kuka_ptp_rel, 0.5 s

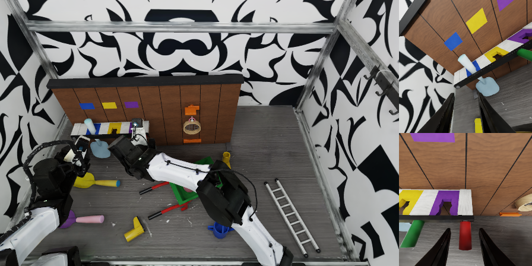R joints 59 133 110 -21 46 33, 412 131 153, 87 5 -48, 7 -100 1, 51. L joints 7 60 19 32 4 36, 353 338 193, 98 6 -18, -6 -82 -57, 44. Camera -127 -58 870, 63 -2 -78, 0 -100 2

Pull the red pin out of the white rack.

R: PTP_REL {A1 -0.05, A2 0.06, A3 0.06, A4 0.05, A5 -0.11, A6 0.01}
R: GRIP(11.1)
L: GRIP(44.0)
